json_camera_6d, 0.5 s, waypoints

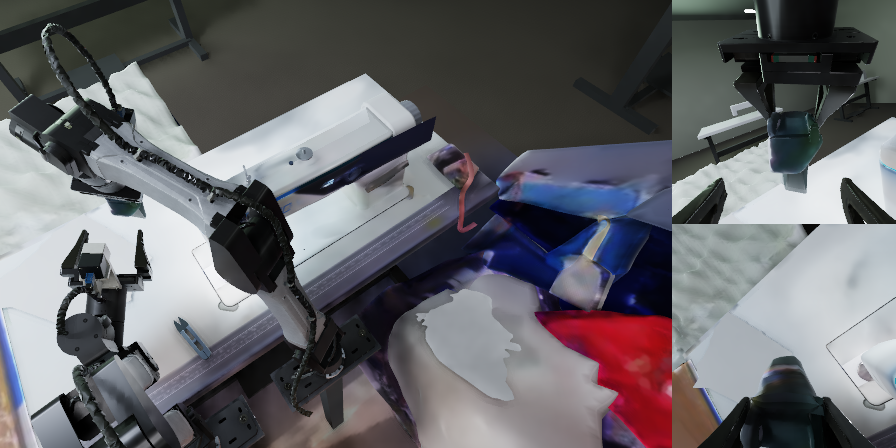R -370 -66 752, -22 11 97, 97 15 20, 51. L -378 22 728, -8 -94 32, 97 1 25, 82. Camera 862, -2 -54 -84
{"right": {"position": [-0.370, -0.066, 0.752], "rotation": [0.121, -0.983, 0.141, 0.969, 0.148, 0.199], "gripper": 0.051}, "left": {"position": [-0.378, 0.022, 0.728], "rotation": [0.241, -0.328, -0.913, 0.967, 0.006, 0.253], "gripper": 0.082}}

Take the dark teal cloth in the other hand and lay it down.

{"right": {"position": [-0.372, -0.068, 0.741], "rotation": [0.145, -0.980, 0.135, 0.961, 0.171, 0.216], "gripper": 0.047}, "left": {"position": [-0.378, 0.022, 0.728], "rotation": [0.241, -0.328, -0.913, 0.967, 0.007, 0.253], "gripper": 0.083}}
